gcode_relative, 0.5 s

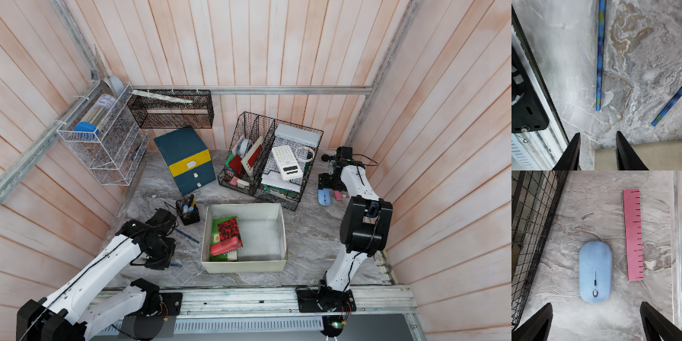R 421 -393 106, 35 -5 -94, -12 -99 1, 84. L 126 255 84, 1 -1 -100, 98 -17 1, 34. Camera -120 -55 886, 63 -1 -77, -2 -100 0

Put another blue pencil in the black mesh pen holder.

T1 G91 G1 X-0.1 Y0.3 Z-0.2 A-0.4 B0.0 C0.0 S84.9
T2 G91 G1 X4.8 Y14.0 Z-19.5 A13.2 B-2.3 C-0.8 S34.1
